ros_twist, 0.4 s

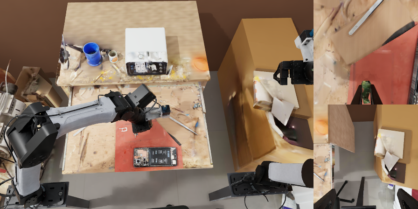R 277 -448 298, 44 -1 -90, -2 -100 0, 95. L 237 -6 44, 6 -40 -91, -99 -11 -2, 14. Camera -88 9 885, 44 -5 -90, -6 -100 3

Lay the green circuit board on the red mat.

right_twist: {linear: {x: 0.000, y: 0.000, z: 0.000}, angular: {x: 0.00, y: 0.00, z: 0.00}}
right_gripper: {position: 0.095}
left_twist: {linear: {x: -0.017, y: 0.021, z: -0.026}, angular: {x: 0.00, y: 0.00, z: 0.00}}
left_gripper: {position: 0.000}
